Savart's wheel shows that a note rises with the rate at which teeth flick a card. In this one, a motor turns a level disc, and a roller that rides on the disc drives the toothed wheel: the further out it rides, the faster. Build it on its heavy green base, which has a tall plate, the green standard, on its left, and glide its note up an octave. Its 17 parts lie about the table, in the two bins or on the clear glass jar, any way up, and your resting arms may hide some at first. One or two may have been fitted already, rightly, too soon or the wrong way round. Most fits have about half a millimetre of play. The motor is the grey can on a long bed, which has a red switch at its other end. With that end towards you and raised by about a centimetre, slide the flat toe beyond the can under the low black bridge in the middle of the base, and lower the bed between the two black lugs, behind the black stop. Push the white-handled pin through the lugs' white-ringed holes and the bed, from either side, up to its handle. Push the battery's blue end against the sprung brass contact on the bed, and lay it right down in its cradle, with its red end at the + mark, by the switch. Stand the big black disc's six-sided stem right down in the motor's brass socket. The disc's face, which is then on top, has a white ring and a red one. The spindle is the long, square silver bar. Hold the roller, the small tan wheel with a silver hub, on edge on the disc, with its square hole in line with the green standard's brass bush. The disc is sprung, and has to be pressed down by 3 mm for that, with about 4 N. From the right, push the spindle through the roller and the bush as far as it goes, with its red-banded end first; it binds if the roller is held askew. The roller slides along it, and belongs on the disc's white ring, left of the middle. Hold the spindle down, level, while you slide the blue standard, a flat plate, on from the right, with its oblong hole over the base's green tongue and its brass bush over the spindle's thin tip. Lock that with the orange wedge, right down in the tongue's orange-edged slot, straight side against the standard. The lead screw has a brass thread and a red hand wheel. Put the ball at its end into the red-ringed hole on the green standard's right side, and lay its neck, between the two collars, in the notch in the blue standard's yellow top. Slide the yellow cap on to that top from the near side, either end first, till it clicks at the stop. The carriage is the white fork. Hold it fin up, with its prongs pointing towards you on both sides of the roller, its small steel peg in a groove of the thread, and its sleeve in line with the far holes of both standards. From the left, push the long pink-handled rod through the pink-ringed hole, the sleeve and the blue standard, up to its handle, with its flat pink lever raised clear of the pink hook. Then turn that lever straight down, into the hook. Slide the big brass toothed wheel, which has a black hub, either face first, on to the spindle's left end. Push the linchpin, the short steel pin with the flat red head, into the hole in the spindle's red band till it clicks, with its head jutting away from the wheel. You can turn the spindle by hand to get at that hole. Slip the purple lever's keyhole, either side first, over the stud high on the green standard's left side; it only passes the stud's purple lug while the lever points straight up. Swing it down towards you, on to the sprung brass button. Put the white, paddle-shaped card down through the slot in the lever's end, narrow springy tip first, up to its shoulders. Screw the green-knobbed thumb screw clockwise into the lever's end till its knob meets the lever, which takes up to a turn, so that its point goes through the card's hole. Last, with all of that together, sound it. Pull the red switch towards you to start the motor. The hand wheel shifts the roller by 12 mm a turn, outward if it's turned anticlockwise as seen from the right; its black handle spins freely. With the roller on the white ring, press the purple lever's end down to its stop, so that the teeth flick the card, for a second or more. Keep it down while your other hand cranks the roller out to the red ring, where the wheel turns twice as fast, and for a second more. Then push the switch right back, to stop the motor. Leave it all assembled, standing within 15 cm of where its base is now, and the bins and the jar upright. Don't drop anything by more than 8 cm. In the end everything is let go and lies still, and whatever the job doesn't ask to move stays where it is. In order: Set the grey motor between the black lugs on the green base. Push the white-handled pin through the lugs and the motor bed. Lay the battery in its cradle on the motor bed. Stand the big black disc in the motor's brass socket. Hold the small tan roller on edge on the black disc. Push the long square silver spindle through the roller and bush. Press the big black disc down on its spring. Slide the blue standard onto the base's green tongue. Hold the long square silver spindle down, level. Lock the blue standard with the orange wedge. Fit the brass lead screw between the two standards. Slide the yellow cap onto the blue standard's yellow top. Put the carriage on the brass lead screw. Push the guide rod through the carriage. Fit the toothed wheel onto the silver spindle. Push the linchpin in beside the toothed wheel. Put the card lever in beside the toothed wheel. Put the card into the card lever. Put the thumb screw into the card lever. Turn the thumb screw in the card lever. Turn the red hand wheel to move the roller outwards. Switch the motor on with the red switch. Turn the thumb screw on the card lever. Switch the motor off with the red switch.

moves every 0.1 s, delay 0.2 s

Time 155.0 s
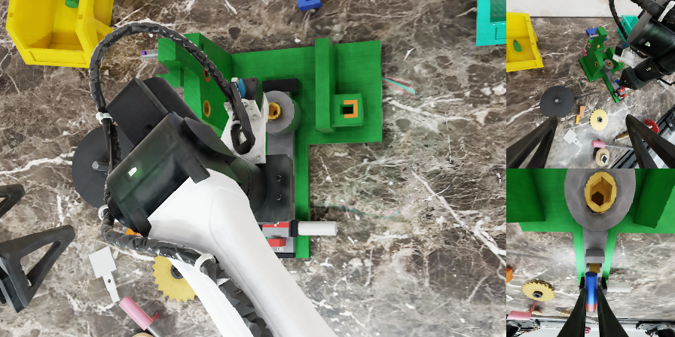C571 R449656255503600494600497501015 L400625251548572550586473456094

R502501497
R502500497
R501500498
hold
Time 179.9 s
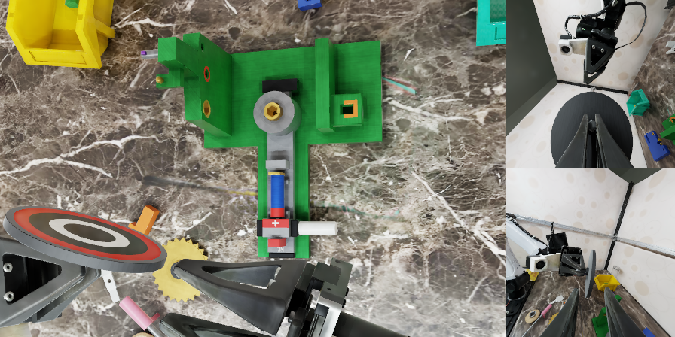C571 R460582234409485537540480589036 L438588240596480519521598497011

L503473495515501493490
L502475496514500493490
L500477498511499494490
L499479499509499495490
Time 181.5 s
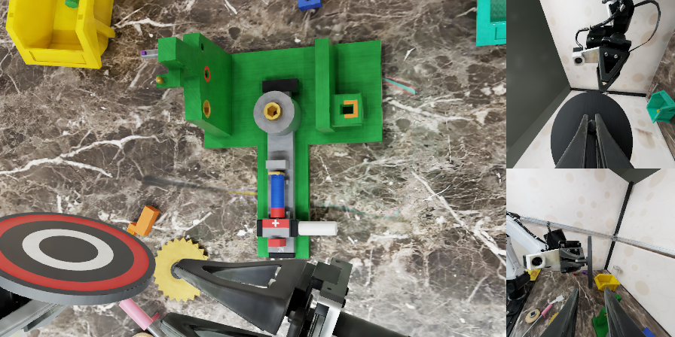C571 R460583234409485537540480590036 L439580238595471512528595513011

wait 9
R494499501500499499500
R487498503
R488498502
R488498502
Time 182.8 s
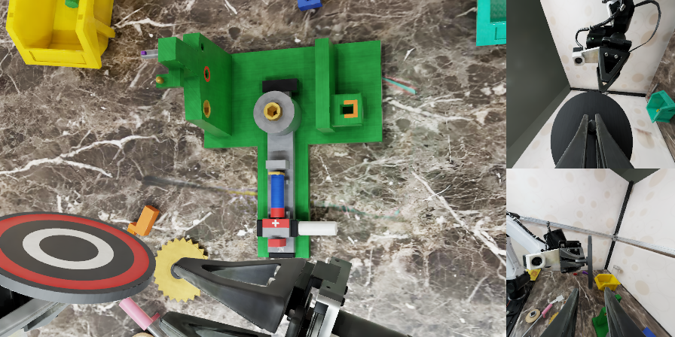C571 R459583234408485537539481590036 L439581238595471512528595513011

R491497504
R490496505
R493497505
R494497505502502500500
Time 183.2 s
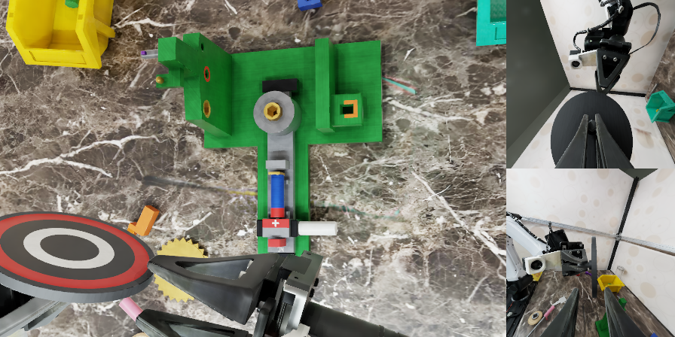C571 R454582235407487535537482591036 L439581238595471512528595512011

R494496505502502500500
R492494504503502500500
R491495504503502500500
R493497504502502500500
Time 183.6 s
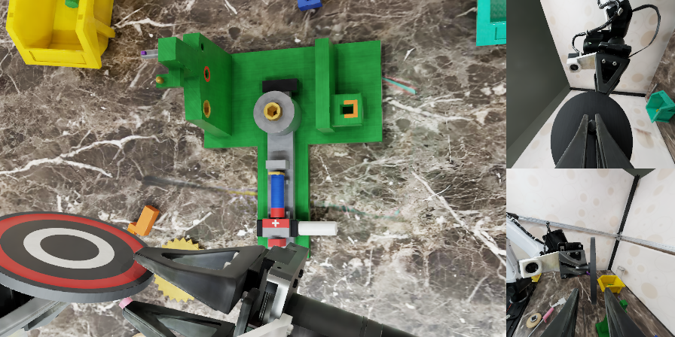C571 R452582236407487535537482591036 L439581238595471512528595512011

R496498504502502500500
R499498503502503500500
R500497502502502500500
R500497501503502500500
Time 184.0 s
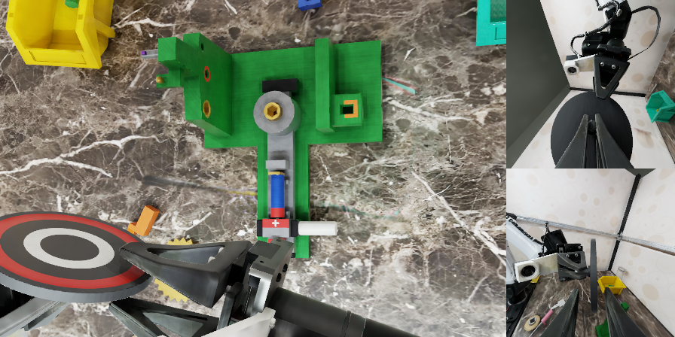C571 R450582236407487535537482591036 L439581238595471512528595512011

R500497501503502500500
R500497501
R500497500
R500498500
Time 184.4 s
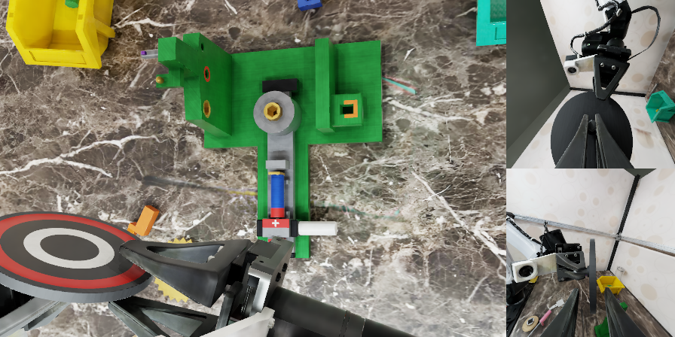C571 R450582237408487536538481591036 L439581238595471512528595512011

hold
R500499499500500500464
R500500499500500500464
R500499499500500501484
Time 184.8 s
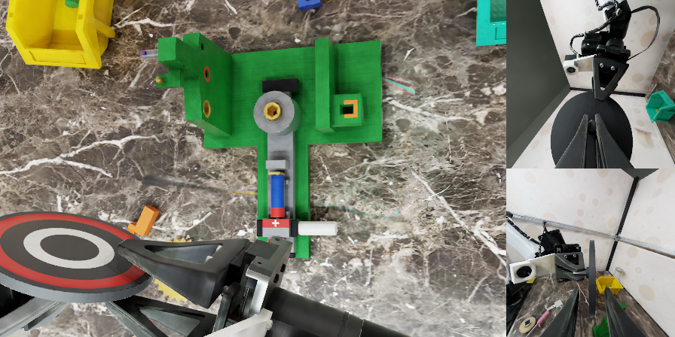C571 R450582237408487536539480590016 L439581238595471512528595512011

R500500499500499500494
R500500499500499500494
R500500499500499500494
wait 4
L500500500500500500514
L500500500500500500509
L500500500500500500507
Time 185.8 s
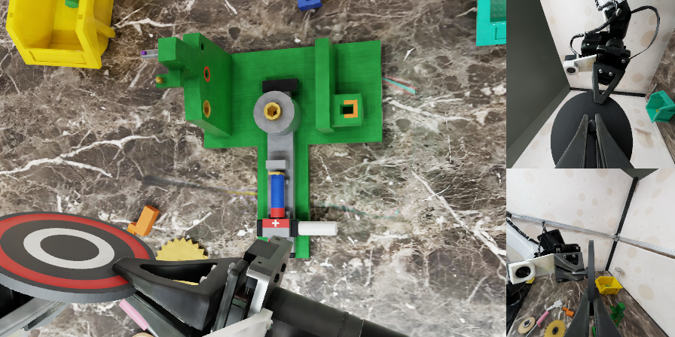C571 R450582237408487537539480590007 L439581238595471512528595512011

hold
hold
hold
hold
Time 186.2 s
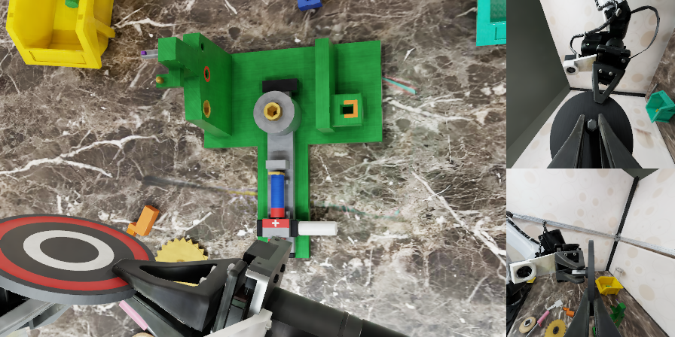C571 R450582237408487536538480590007 L439581238595471512528595512020

L493502499
L487504498
L484505496
L487501495
L489499494
L490498493
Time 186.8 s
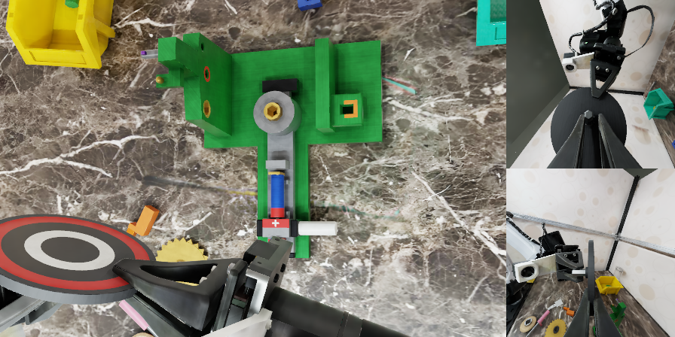C571 R450582237408487536538480590007 L436583239595471513527595512020

R500498500 L489498494
L490498494
L490498494
L490498494
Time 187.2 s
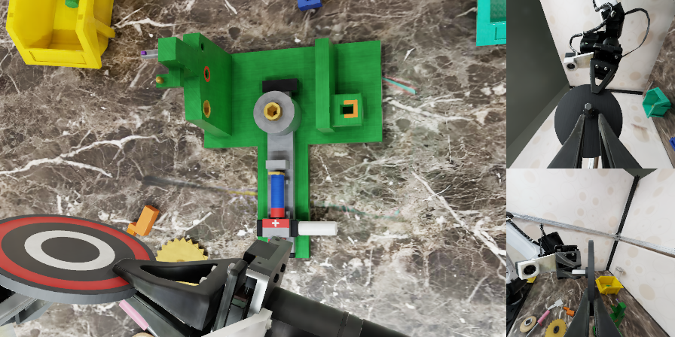C571 R450582237408487536538480590007 L433584238595471513527595512020

L492499494
L495498495
L498498496
L499497498
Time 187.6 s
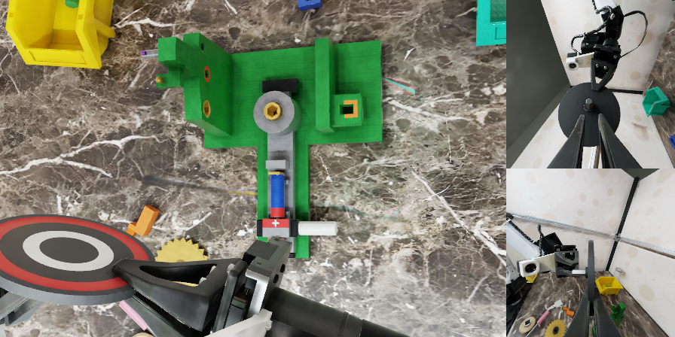C571 R450582237408487536538479590007 L431584237595471512528595513020

L499498498
L499498499
L499498499
L499498499
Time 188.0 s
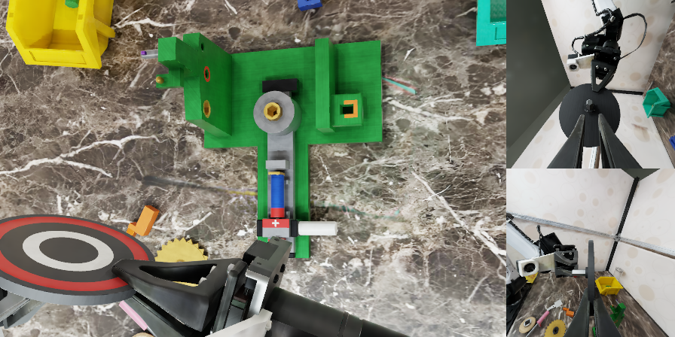C571 R450582237408487536538479590007 L431584237595471512528595512020

L499498499
L499498499
L499498499
hold
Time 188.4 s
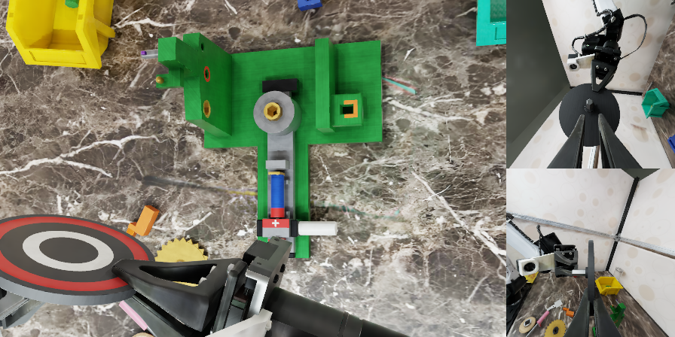C571 R450582237408487536538479590007 L431584237595471512528595511020

hold
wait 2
R503505502506498499494 L494506494
R506511504512496498494 L488513487
R504517510519496496494 L488512486493499501500
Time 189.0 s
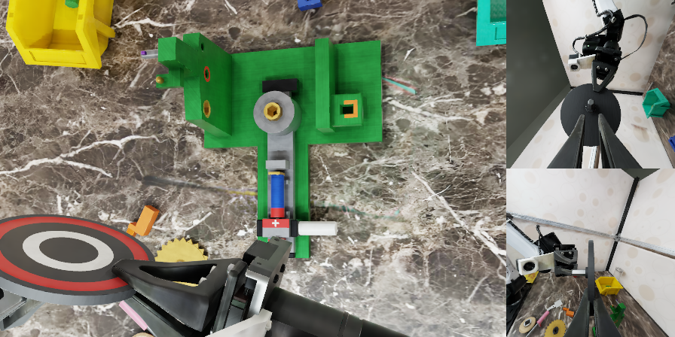C571 R450581237408486536538479590007 L430584237595471512528595512020

R502523515522497494494 L493505488486500501500
R499529518524498492494 L496498494481499501500
R500531519525499492494 L495503502475497501500
R503532521526500492494 L494511514471495500500
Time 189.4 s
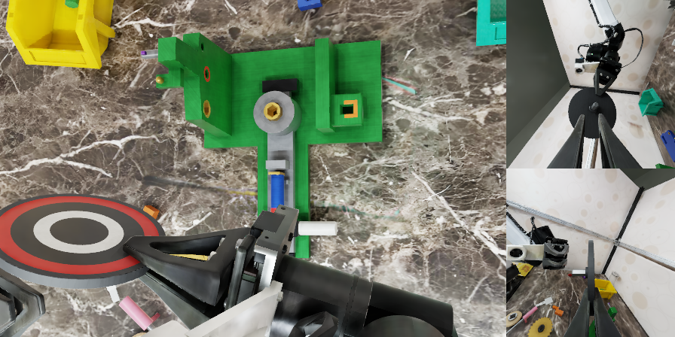C571 R451586242406485530534462586007 L426584231595471514528596509020

R505532522527500491494 L492513520469493500500
R507534522527501491494 L491514526469491499500
R508535522527501491494 L489511527471489498500
R510535521528501491494 L488509528473488497500
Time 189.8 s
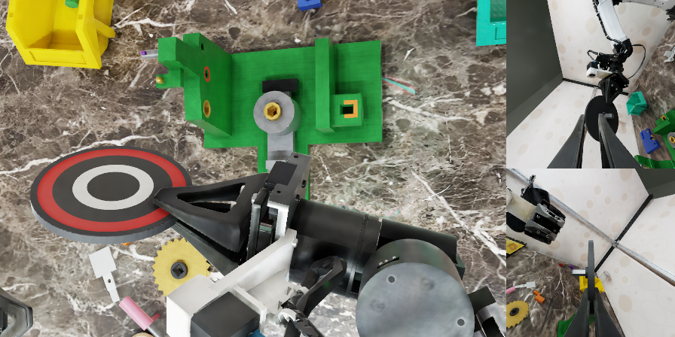C571 R452596250405487528530442575007 L424586233595478524526596486020

R512536521528501490494 L487509528474487497500
R509525513521501493494 L490507522481490498500
R509526512521500493494 L490508521482490498500
R511528513522500493494 L489509522481490498500
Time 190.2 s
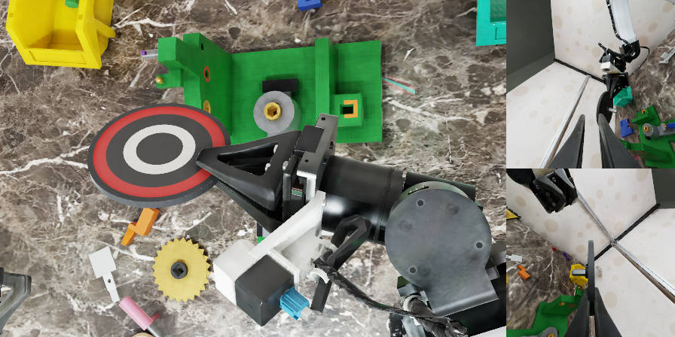C571 R456607257404490527526426562007 L421589239592483536528591469020

R510525511517500494494 L491506518485492498500
R512531513517501493494 L489506518485491498500
R512531512520500493494 L489508518483491498500
R510526509517500494494 L490505515487492499500
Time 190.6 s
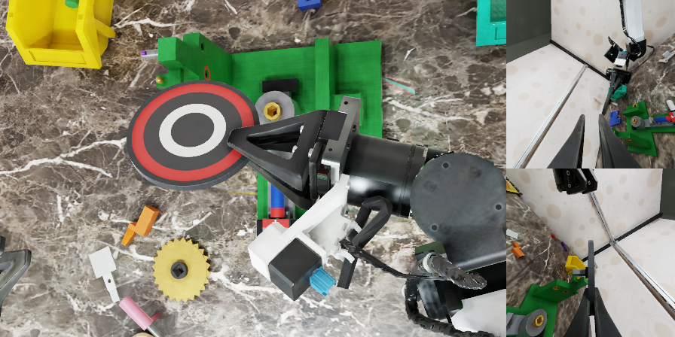C571 R459614262404491526521415548007 L419592244589490545532584457020

R512532510517500493494 L490506515486492498500
R513533509520499493494 L489509516484491498500
R514538509523498492494 L487512517481490498500
R514543509524498492494 L486513518479490498500
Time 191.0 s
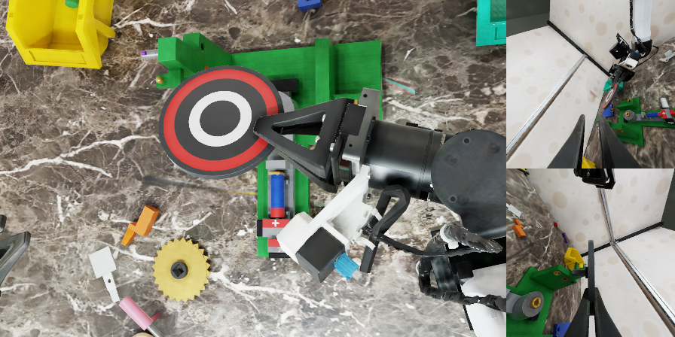C571 R463623266404493525515406531007 L415596248584497554537576446020

R511540504525496493494 L486516517478490498500
R508537500527495494494 L487518516477490497500
R500529503520495495494 L487520514477490497500
R493524507513497497494 L487520512477490497500
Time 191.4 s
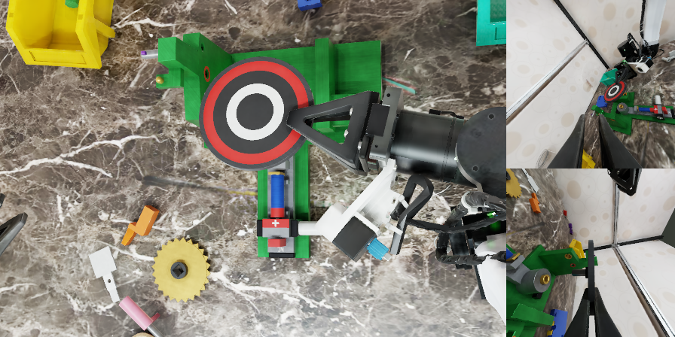C571 R467637269403495522507401510007 L411600253579508561544563436020

R487519511507498498494 L487519511477490497500
R485520512503499499494 L488518509478490497500
R488527506 L489518508478490497500
R492532501 L489518506478490497500
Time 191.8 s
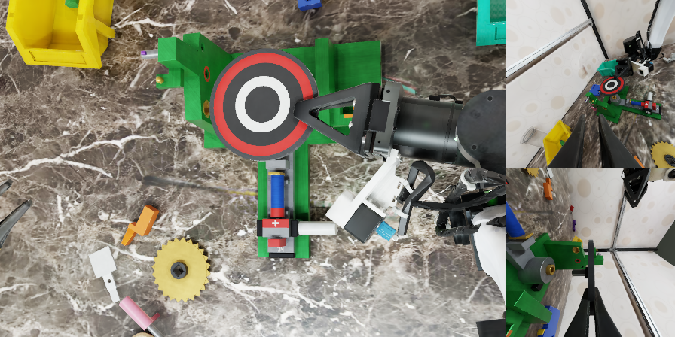C571 R466641273402495520505400499007 L408606256573519565551549429020

R497527499 L489518505478490497500
R498518499 L490518504478491497500
R498509499 L490517503478491497500
R498506499 L491516502478491497500
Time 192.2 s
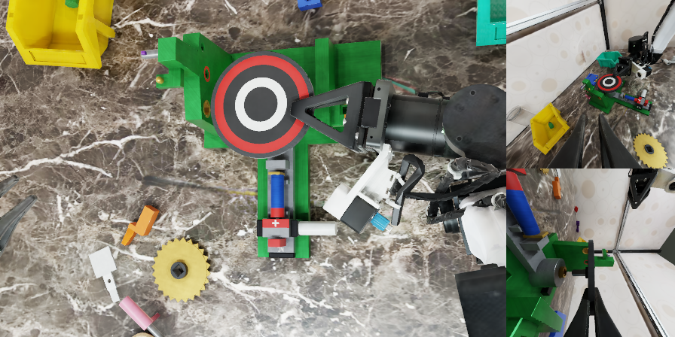C571 R464648274402495518505400499007 L404613257567534566560529425020

R498507499 L492515500478491497500
R498508498 L492515499478490497500
R499508498 L493515498478490496500
R499508498 L493514498478490496500
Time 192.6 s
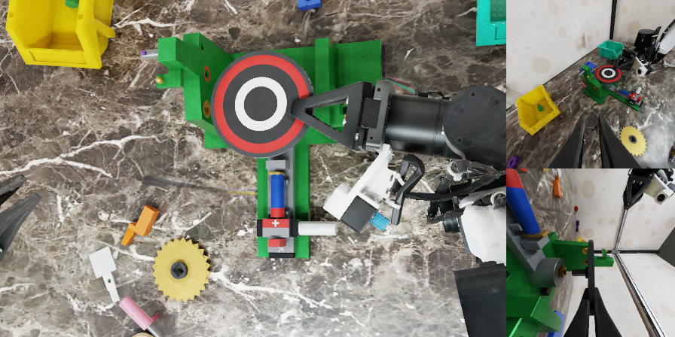C571 R464648275402494518505400497007 L401618257562546564567511427020

R500508498497501499494 L495513497479490496500
R500508498497500499494 L495511497480491497500
R501506498 L497507498485493498500
R500504498 L498506498484493498500
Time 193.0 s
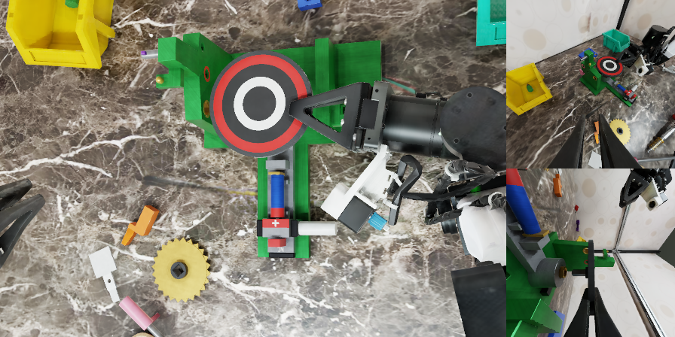C571 R463649275402495519505400497007 L399622256557557559574495433020

R500501499 L499507497483492497500
R500500499 L499507498481491497500
L500507497480490497500
L502505498485494498500
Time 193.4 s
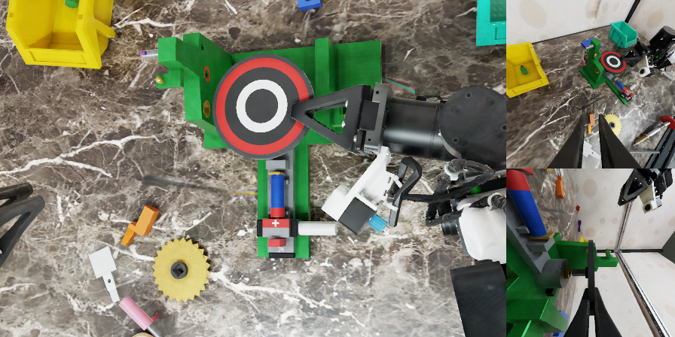C571 R463650274402496519504400499007 L397625255553566553580481444020

L502502498491497499500
L502501498496499500500
L503499500
L503498501
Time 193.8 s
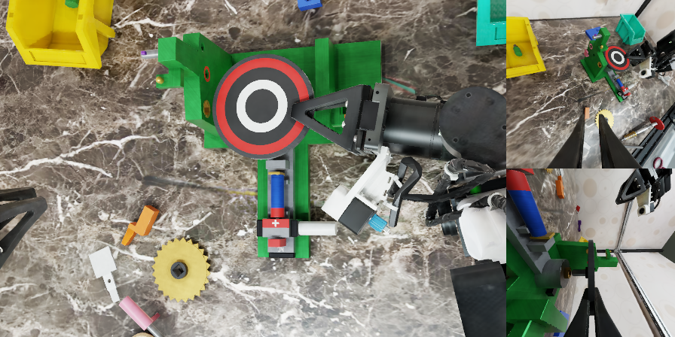C571 R463650274402496519504400499007 L397627254551571548583473452020

L503497502
L503497502
L502498502
hold
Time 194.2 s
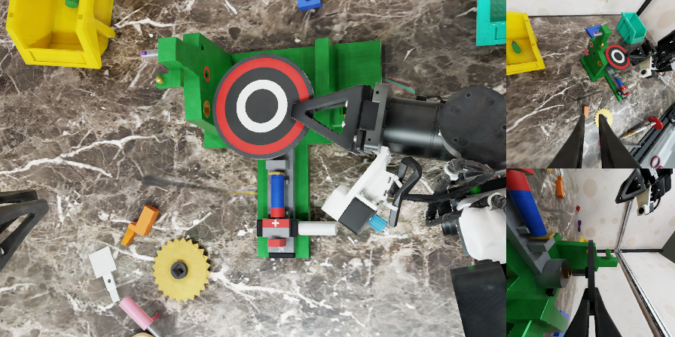C571 R463650274402496519504400499007 L397627254550572548584473452020

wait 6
R500500502500497500494
R500501504500494500494
R500501504500495500494
R501502503500496500494
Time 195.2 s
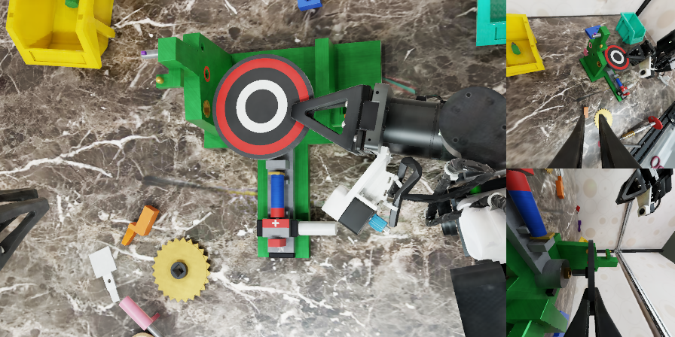C571 R463650274402496517504400499007 L398626254551572548583473452020

R501502500
R501502501
R501501502
R502501502
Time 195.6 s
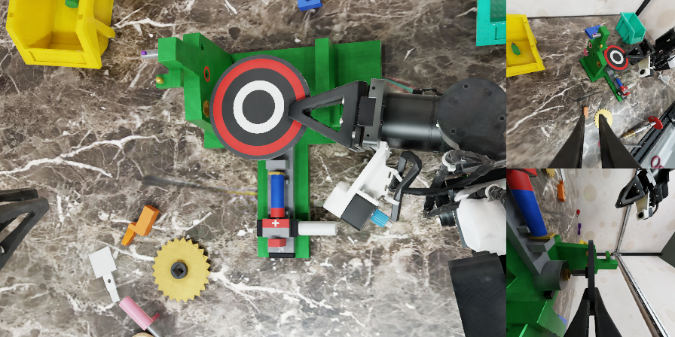C571 R462650275401495515504400498007 L398626254551572548583473452020

R501500502
hold
R501500502
R501501501
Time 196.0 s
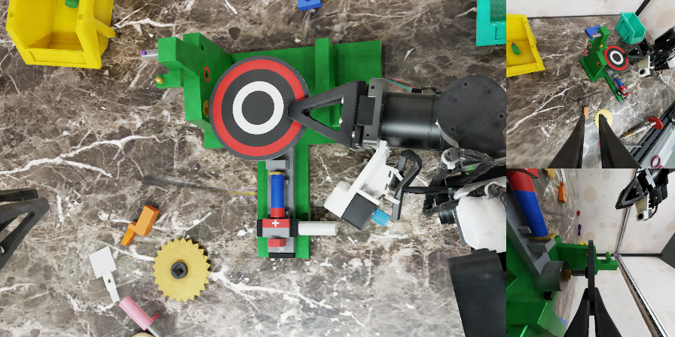C571 R462650275401495513504400498007 L398626254551572548583473452020

R502501501
hold
hold
hold
